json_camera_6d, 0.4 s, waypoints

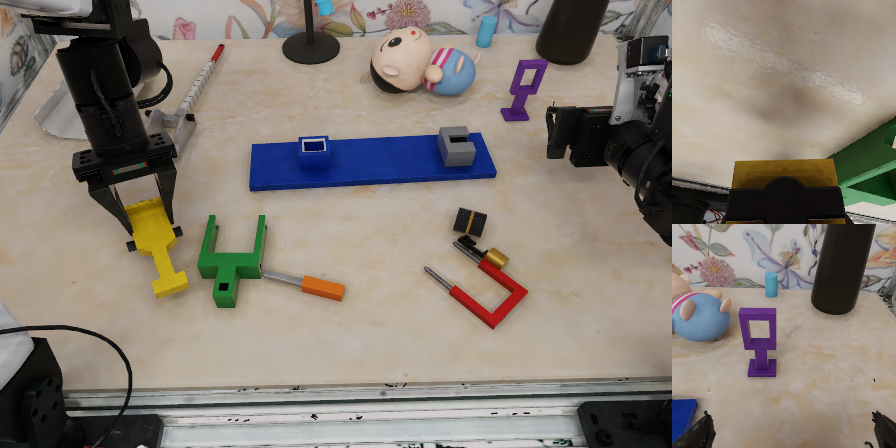R 334 -147 607, -1 -58 82, 100 -4 -2, 93. L -221 -6 542, 12 87 47, 89 -31 34, 43. Camera 481, -1 -63 -77
{"right": {"position": [0.334, -0.147, 0.607], "rotation": [-0.045, -0.815, -0.578, 0.999, -0.042, -0.019], "gripper": 0.093}, "left": {"position": [-0.221, -0.006, 0.542], "rotation": [-0.443, -0.376, 0.814, 0.888, -0.310, 0.340], "gripper": 0.043}}

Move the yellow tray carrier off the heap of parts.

{"right": {"position": [0.334, -0.147, 0.607], "rotation": [-0.045, -0.814, -0.578, 0.999, -0.042, -0.019], "gripper": 0.093}, "left": {"position": [-0.279, 0.006, 0.548], "rotation": [-0.128, -0.440, 0.889, 0.991, -0.096, 0.095], "gripper": 0.029}}
